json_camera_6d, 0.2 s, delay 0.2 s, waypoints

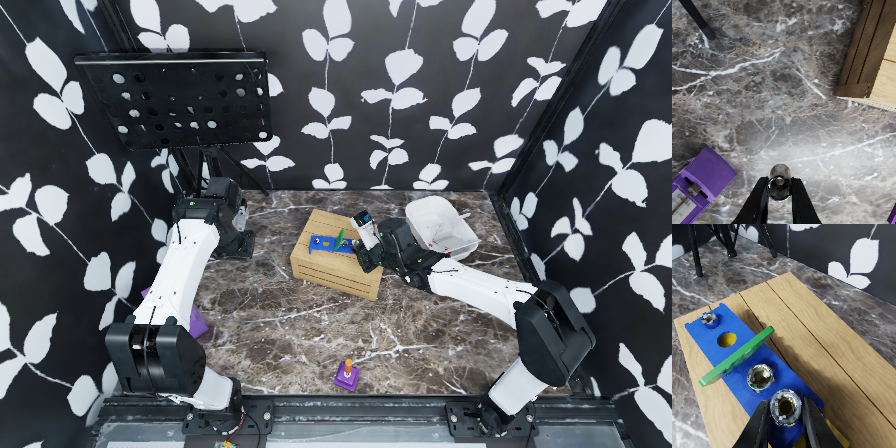R 58 59 864, -53 -14 84, 78 -48 40, 26. L -236 74 788, 0 38 92, 100 4 -2, 16. Camera 871, 1 -63 -78
{"right": {"position": [0.058, 0.059, 0.864], "rotation": [-0.347, -0.863, -0.367, 0.777, -0.484, 0.404], "gripper": 0.026}, "left": {"position": [-0.236, 0.074, 0.788], "rotation": [0.044, -0.923, 0.381, 0.999, 0.041, -0.017], "gripper": 0.016}}

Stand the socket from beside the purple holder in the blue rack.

{"right": {"position": [0.060, 0.056, 0.853], "rotation": [-0.336, -0.865, -0.372, 0.776, -0.478, 0.411], "gripper": 0.041}, "left": {"position": [-0.236, 0.074, 0.788], "rotation": [0.045, -0.926, 0.375, 0.999, 0.039, -0.022], "gripper": 0.008}}
